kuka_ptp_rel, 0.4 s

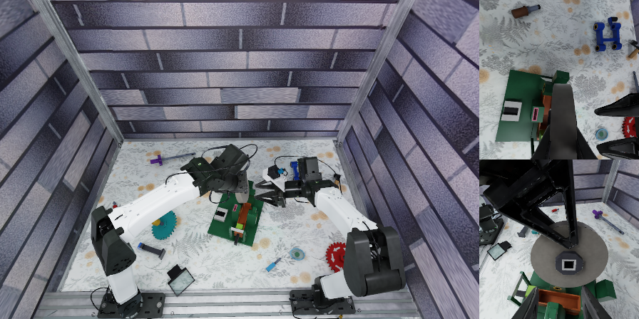R joints 8 84 55 -23 -67 -49, 300 -111 217, 12 94 -32, 99 -14 -2, 45. L joints -50 106 105 -55 -8 -44, 319 -42 240, 46 -33 -83, -16 -94 29, 20. Camera -115 -36 903, 63 -1 -78, -2 -100 0

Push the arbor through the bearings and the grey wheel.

R: PTP_REL {A1 -1.10, A2 -0.10, A3 0.34, A4 -0.22, A5 -0.59, A6 -0.47}
R: GRIP(44.7)
L: GRIP(0.2)
